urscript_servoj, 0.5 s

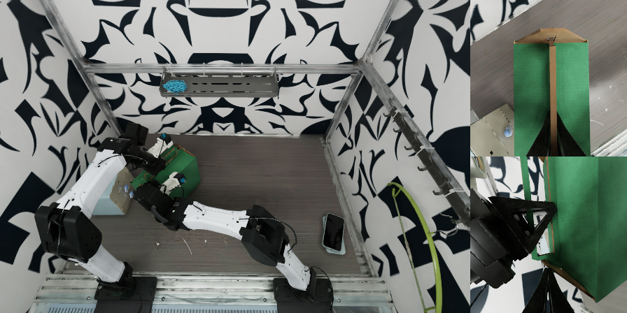R joints 70 123 103 -6 30 100, 290 242 234, 74 56 -38, -27 -27 -92, 0. L joints -9 95 90 -60 11 23, 384 216 214, 37 -25 -89, -55 -84 1, 6. Camera -114 -63 914, 62 0 -78, 1 -100 1
servoj([1.2201, 2.1451, 1.8023, -0.1008, 0.5316, 1.7519]) # right
rq_move(255) # right
servoj([-0.1576, 1.6517, 1.5637, -1.0491, 0.1951, 0.3962]) # left
rq_move(239) # left

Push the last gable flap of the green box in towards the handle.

servoj([1.2922, 1.9880, 1.6706, -0.1346, 0.5499, 1.7953]) # right
rq_move(255) # left
